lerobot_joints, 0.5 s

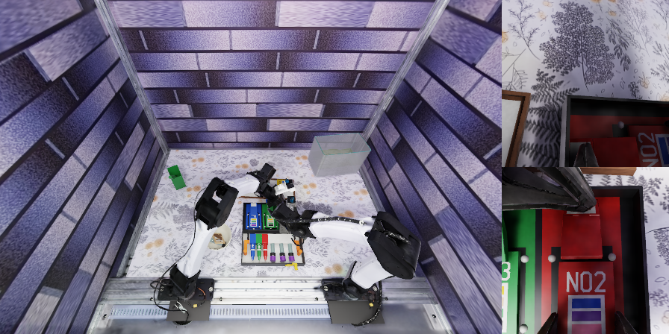R joints 53 90 47 -29 24 50, 243 -101 46, 50 -2 -87, -3 -100 1, 43. L joints -36 133 96 -28 48 37, 339 -97 43, -20 -76 -62, -96 3 27, 0. Camera -143 68 886, 65 0 -76, 0 -100 0
{"right_j1.pos": 53.0, "right_j2.pos": 89.5, "right_j3.pos": 46.6, "right_j4.pos": -28.7, "right_j5.pos": 23.7, "right_j6.pos": 49.9, "right_grip.pos": 45, "left_j1.pos": -36.2, "left_j2.pos": 133.0, "left_j3.pos": 96.0, "left_j4.pos": -28.5, "left_j5.pos": 47.6, "left_j6.pos": 36.6, "left_grip.pos": 0}

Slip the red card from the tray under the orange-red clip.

{"right_j1.pos": 52.5, "right_j2.pos": 90.0, "right_j3.pos": 47.1, "right_j4.pos": -27.7, "right_j5.pos": 23.8, "right_j6.pos": 48.5, "right_grip.pos": 34, "left_j1.pos": -36.3, "left_j2.pos": 133.6, "left_j3.pos": 96.1, "left_j4.pos": -30.2, "left_j5.pos": 46.7, "left_j6.pos": 37.1, "left_grip.pos": 0}
